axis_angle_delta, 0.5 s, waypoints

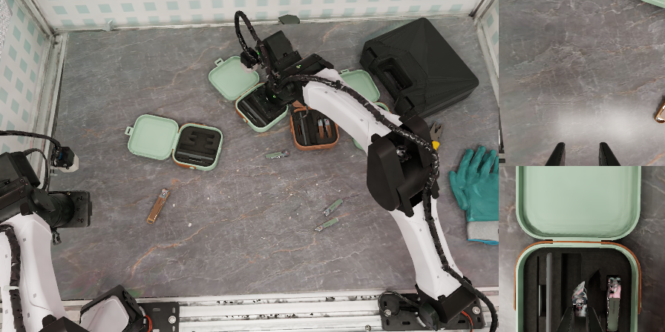R 480 10 43, 32 29 -90, 64 -77 -2, 10. L 215 394 102, 33 0 -94, -1 -100 0, 28. Camera -20 47 880, 37 1 -93, -3 -100 -2

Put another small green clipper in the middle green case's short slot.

right position: 1.1 -0.2 0.2; rotation: 0.28 -0.76 -0.58 2.0; gripper: 0.3
left position: 0.0 0.0 0.1; rotation: 0.55 -0.67 0.50 0.7; gripper: 2.8
